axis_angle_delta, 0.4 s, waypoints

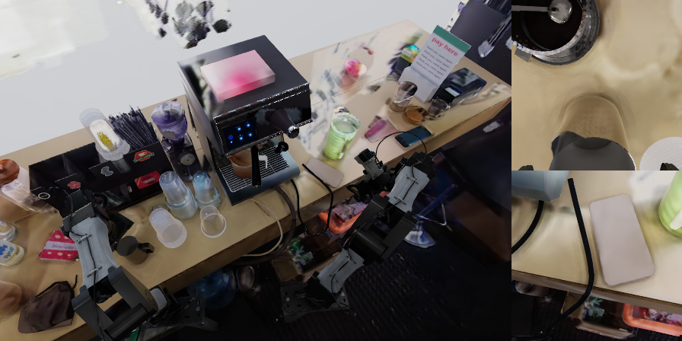R 332 -424 166, 55 41 -73, 58 -81 -1, 92. L 214 383 135, 16 17 -97, 83 -56 4, 75. Camera -105 -42 959, 54 -4 -84, -9 -100 -1

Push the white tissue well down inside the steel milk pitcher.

right position: 0.0 0.0 0.0; gripper: 9.2
left position: 4.9 -1.0 -0.6; rotation: 0.04 -0.15 -0.99 39.8; gripper: 7.5
